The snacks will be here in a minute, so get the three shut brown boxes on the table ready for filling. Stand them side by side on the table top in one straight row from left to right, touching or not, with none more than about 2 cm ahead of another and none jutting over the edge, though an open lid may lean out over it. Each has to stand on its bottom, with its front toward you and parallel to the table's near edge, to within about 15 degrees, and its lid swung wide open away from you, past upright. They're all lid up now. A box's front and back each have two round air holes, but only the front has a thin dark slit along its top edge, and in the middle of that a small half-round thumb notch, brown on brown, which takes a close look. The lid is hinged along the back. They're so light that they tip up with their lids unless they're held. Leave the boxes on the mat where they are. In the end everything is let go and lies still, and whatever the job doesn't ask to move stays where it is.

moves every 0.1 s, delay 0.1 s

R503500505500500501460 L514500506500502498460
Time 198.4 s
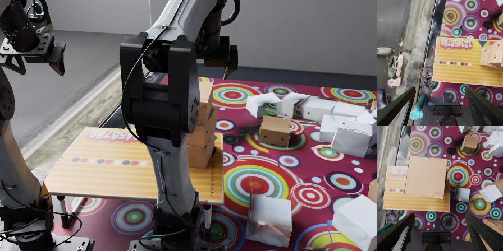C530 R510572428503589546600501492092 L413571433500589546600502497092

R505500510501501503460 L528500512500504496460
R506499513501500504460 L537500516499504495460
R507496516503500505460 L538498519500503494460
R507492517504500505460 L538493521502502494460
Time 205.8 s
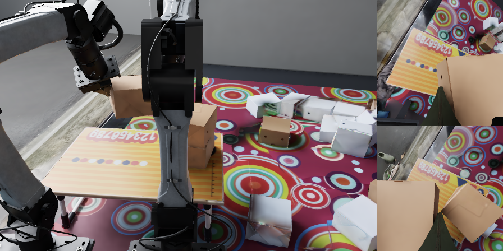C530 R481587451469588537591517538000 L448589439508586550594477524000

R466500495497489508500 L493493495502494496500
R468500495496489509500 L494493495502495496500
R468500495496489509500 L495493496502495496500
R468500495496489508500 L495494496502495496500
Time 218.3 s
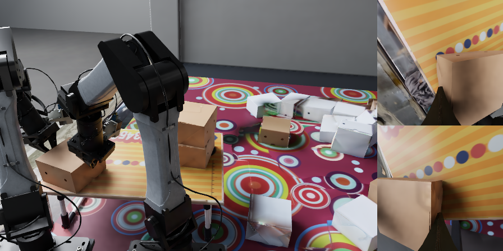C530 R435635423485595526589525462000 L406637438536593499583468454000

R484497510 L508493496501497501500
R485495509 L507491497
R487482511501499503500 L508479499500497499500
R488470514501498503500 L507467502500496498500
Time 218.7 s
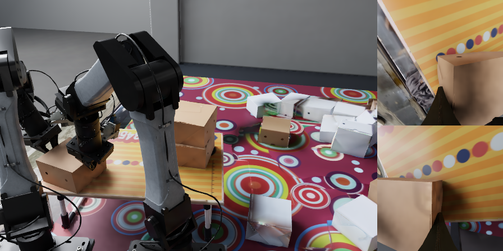C530 R435637423488596524590521462000 L406638438534594500584470454000

R489471529502494505500 L507468515501493499500
R490478543503492507500 L507473528503490499500
R492487549502489506500 L510482532503487498500
R494493548501486505500 L511490531500486497500
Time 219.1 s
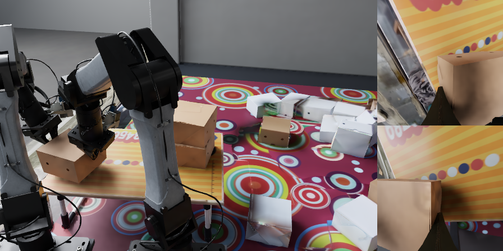C530 R436631430488596525591521465000 L405632443531595504587473458000

R494495548500485505500 L512496530498486495500
R494495547500485505500 L513497531498486495500
R493494547501484505500 L513495533499487495500
R493494547501484506500 L514494534500487496500
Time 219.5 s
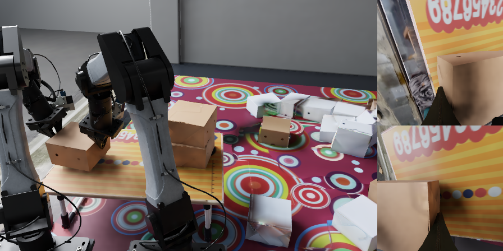C530 R438632444486597522595520474000 L405633453530595507591473470000

R494494547501484506500 L514494534500487496500
R493495544500485506500 L513494532500487496500
R491495533501487506500 L511494524500490496500
R489500519501490506500 L509499515501493497500
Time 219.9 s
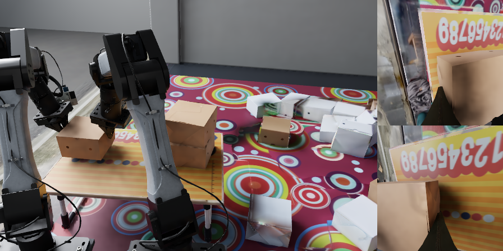C530 R441633458484597519597520484000 L407634462530595509594472481000

R489504508500493506500 L507503510501496497500
R490509506500496506500 L507507506501498497500
R492514504499497506500 L506512503500498497500
R493513500497497505500 L507509500499499496500
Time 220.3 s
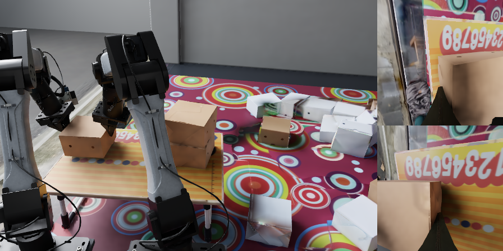C530 R440633461481596521597521490000 L407635465529595512595473484000

R495511497496498505500 L506505498498499496500
R496508498497498505500 L505501499499499496500
R499505498497498505500 L501498500499499497500
R501502497497498505500 L498497500499499497500
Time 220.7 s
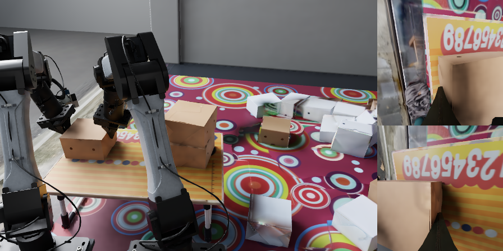C530 R440636461481596521597522490000 L407637465530595511595472484000

R502500498497498504500 L495496502
R504496498498498504500 L491492504
R507492499499498504500 L488488507
R506492498499499504500 L488488508503499499500
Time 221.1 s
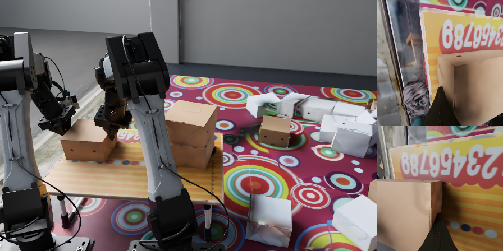C530 R441637460480596519597522491000 L408638464533594509594469484000

R505492499499499503500 L488490508503498501500
R503490500500499503500 L491492506502498501500
R502490500500499503500 L491492505
R502490500500499503500 L491492506
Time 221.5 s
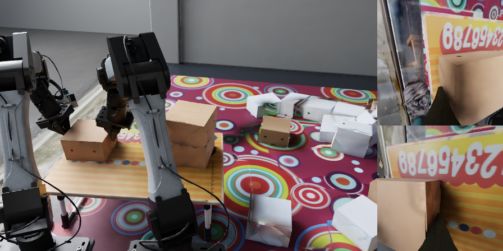C530 R442637460479596518597523491000 L407637465533594509593468484000

R502490501500499503500 L491493506502498501500
R501491501501499503500 L492495504
R500493502 L495497501
R499496501 L498498501
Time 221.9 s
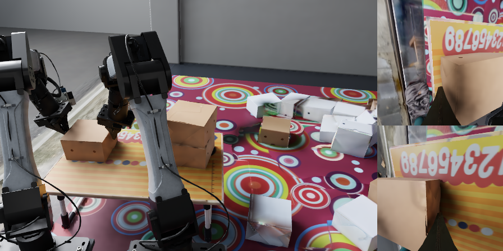C530 R442635460477596518597525492000 L405636466533594511594469484000

hold
hold
hold
hold
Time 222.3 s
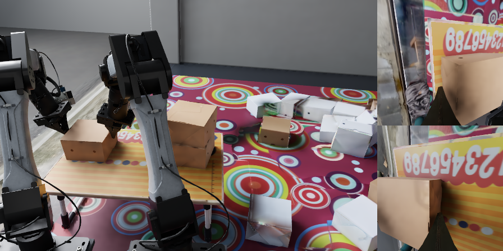C530 R442634460476595518596526493000 L405635466533594511594469485000

R501485501 L499485500
R501470501 L498469500
R499456505 L497457503
R496447510504501502500 L496453504503500501500
R496447509504500502500 L495452503504500502500
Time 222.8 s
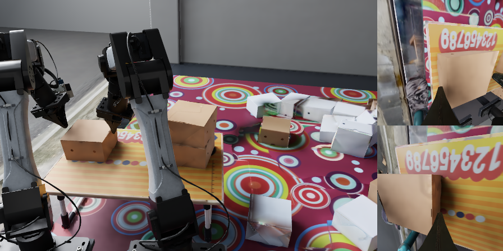C530 R443627458478596515597524491000 L405626465534594508593468486000

R497450508504500502500 L495451503504500502500
R517454504507502501500 L514453503507502501500
R536456501510504500500 L533456504511503500500
R552455498512506498500 L549456500512504499500
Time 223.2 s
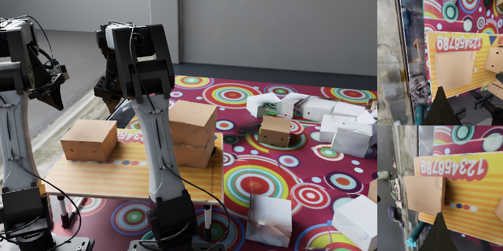C530 R445611460476595519596526492000 L405613466533594511594469485000

R557459493511506497500 L562448498513505498500
R558467491509505496500 L564448497513504497500
R558473491507505495500 L562455496511502496500
R554487491504504495500 L557471495507502497500
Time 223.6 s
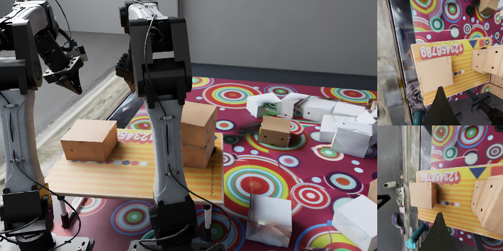C530 R461596459476591533595529488000 L420600467534592519592471475000

R548497491501503496500 L552482494503501497500
R544506491498502497500 L547490493501501498500
R529508493497500498500 L532494493
R527508493497500499500 L531494493500500500500
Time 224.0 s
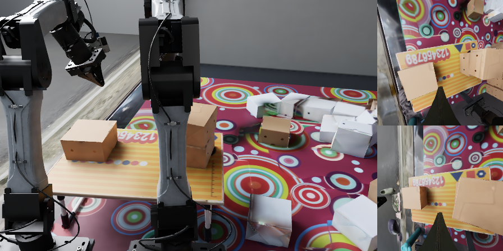C530 R481590457483590539595526482000 L439594467537590522590470469000

R530506491 L534495493500501501500
R537506490498501500500 L542494493500502501500
R527505493 L532494496
R525505492498500501500 L530494499502501501500
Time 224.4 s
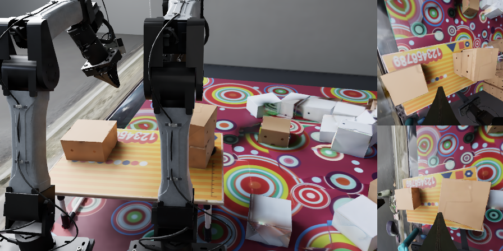C530 R492590455484591539594525479000 L450594466538591519589469467000

R529506491497500501500 L533496501501501501500
R537506491497501501500 L541498501501502501500
R526505494 L532501500
R525504496499499501500 L531502500500501501500
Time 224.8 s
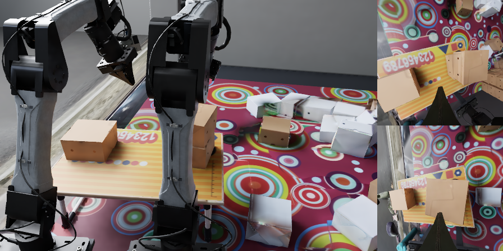C530 R505591451486591538593525474000 L462592465539590518588470463000

R529503497499500501500 L533500502500501501500
R534503497 L537499501
R528503500499500501500 L532501498499501502500
R516511503497499502500 L524507497498500502500
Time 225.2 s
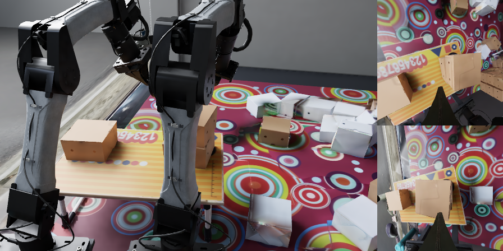C530 R514590448487591538592525472000 L472592465540590517587469460000

R508517505495498503500 L518510498497500503500
R505519505495498503500 L515513497497500503500
R505518505495499503500 L514512497497500503500
R504516504496500502500 L512509497
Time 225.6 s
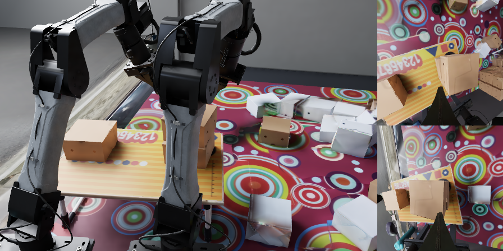C530 R519593448486592536592526471000 L479595464538591513586469460000

R503515504496500502500 L510508498
R503516504495500502500 L509507498499500502500
R504518504495500503500 L509508498
R504518503495500503500 L510509499498500502500
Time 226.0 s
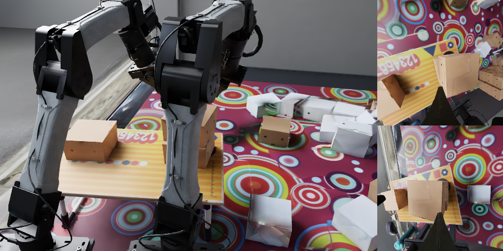C530 R520594448485593535592526471000 L481597463538592511587469460000

R503516503495500502500 L509508499
R501514503496500502500 L507505499
R500513503496500502500 L505502498
R500513503496500502500 L504500498
